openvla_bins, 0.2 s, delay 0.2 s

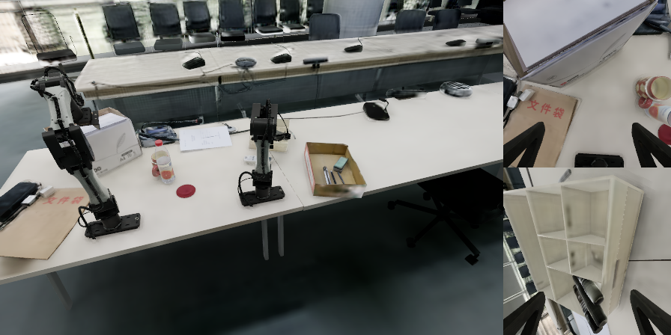R 92 -165 1406, 12 6 99, -11 99 -5, 94. L -674 -158 1058, -13 42 90, 96 -18 23, 94. Camera 849, 0 -78 -63

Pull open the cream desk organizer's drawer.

128 128 128 128 128 128 255 128 128 128 128 128 128 255
